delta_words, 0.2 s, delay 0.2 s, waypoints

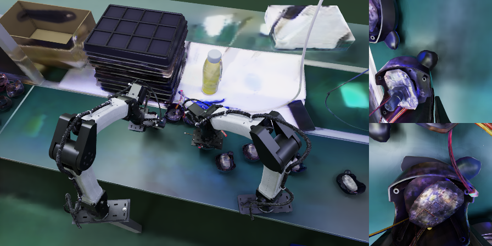R 90 882 401, 3 100 3, 99 -2 -17, 76. L -182 867 494, 13 97 21, -20 23 -95, 6. Camera 925, -1 86 50, 100 1 0

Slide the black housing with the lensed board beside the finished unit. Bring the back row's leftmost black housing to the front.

R left 25 up 24 near 28 tipaway 1 cw 2 tipleft 1 close 6 L right 5 up 15 near 70 tipaway 1 cw 1 tipright 1 close 6
